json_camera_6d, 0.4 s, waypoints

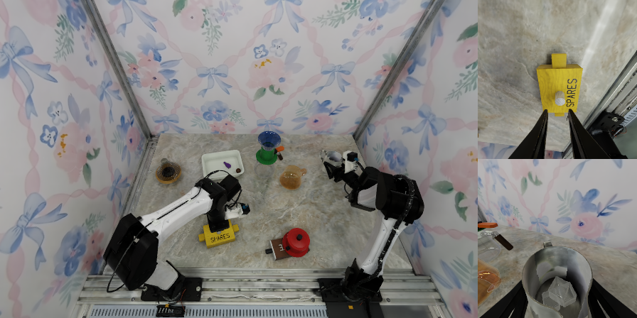R 433 12 1004, -43 -64 63, 90 -32 29, 73. L -74 245 808, 1 62 79, 27 76 -60, 29. Camera 879, 1 -63 -78
{"right": {"position": [0.433, 0.012, 1.004], "rotation": [-0.020, -0.698, -0.716, 0.901, -0.324, 0.290], "gripper": 0.073}, "left": {"position": [-0.074, 0.245, 0.808], "rotation": [0.963, -0.217, 0.161, 0.270, 0.756, -0.596], "gripper": 0.029}}

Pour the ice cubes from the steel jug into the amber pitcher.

{"right": {"position": [0.390, 0.002, 0.944], "rotation": [-0.355, -0.681, -0.640, 0.876, -0.481, 0.026], "gripper": 0.032}, "left": {"position": [-0.074, 0.245, 0.808], "rotation": [0.963, -0.217, 0.162, 0.270, 0.756, -0.596], "gripper": 0.030}}
